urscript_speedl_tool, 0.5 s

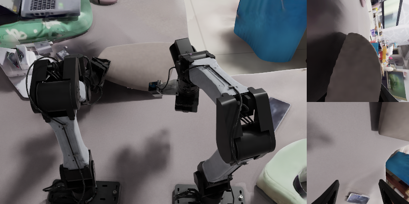R 104 747 647, 5 93 36, 10 -36 93, 77. L -173 768 807, 37 36 86, 37 -90 22, 59. Camera 871, 0 76 65, 100 0 0

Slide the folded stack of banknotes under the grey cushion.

speedl(in_tool([0.000, 0.000, 0.000, 0.00, 0.00, 0.00]), a=5) # right
rq_move(49) # right
speedl(in_tool([0.003, -0.007, 0.001, 0.01, 0.01, 0.00]), a=5) # left
rq_move(1) # left
